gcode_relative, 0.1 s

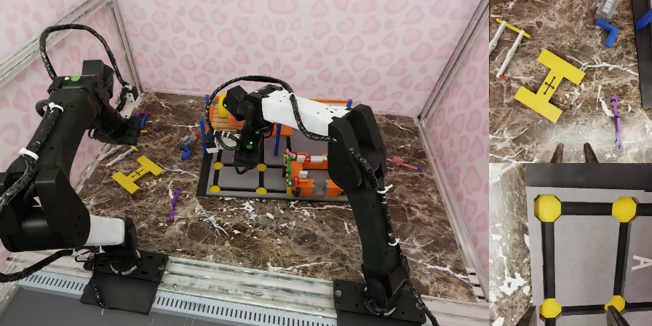R 296 63 107, 5 23 -97, 99 11 7, 52. L 240 342 208, 42 0 -91, -1 -100 0, 16. Camera -278 -32 746, 67 10 -74, 15 -99 0

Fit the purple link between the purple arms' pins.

T1 G91 G1 X-5.3 Y12.7 Z-1.9 A1.5 B0.2 C0.0 S53.9
T2 G91 G1 X0.0 Y0.0 Z0.0 A0.0 B0.0 C0.0 S15.6
